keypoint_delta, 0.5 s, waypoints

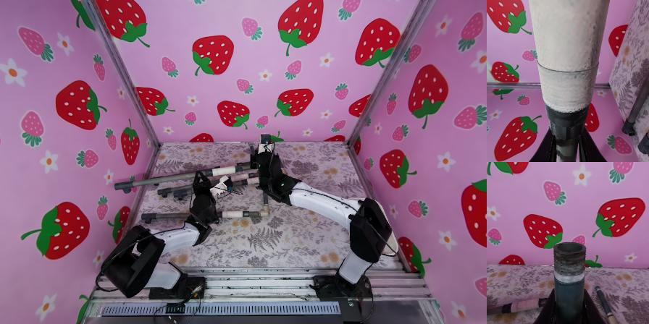R 62 592 568, -4 12 99, 100 2 4, 21. L -189 667 489, -32 -5 94, -5 100 4, 22. Camera 894, -1 77 64, 100 2 0

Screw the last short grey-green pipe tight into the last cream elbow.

R458498514634513485588508465 L523501473495476497494519498
